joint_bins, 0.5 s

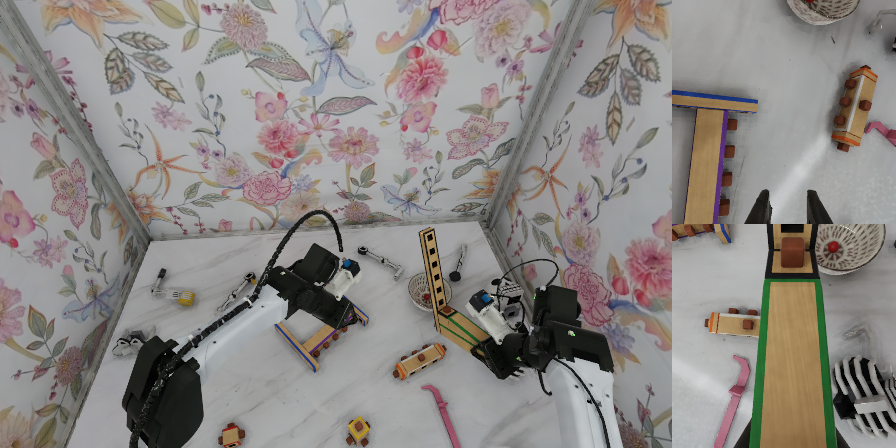R joints -23 63 57 -64 -25 -44, 238 -327 169, 45 26 -86, 45 -89 -3, 31. L joints -40 118 101 -45 21 -5, 347 -66 133, 12 -56 -82, -68 -65 35, 24. Camera -60 -28 866, 70 -3 -72, -6 -100 -2

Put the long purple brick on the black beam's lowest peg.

128 127 128 128 128 129 0 111 154 163 90 77 49 66
